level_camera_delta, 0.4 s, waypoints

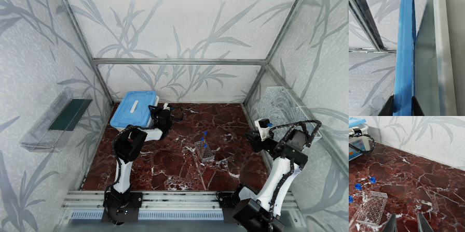R 363 587 380, -41 41 82, 89 -3 46, 25. L -156 676 634, -66 0 75, 0 100 0, 20. Camera 884, 0 77 64, 100 0 0

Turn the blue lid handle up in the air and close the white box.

R499502498498500504501 L502499490500505497494
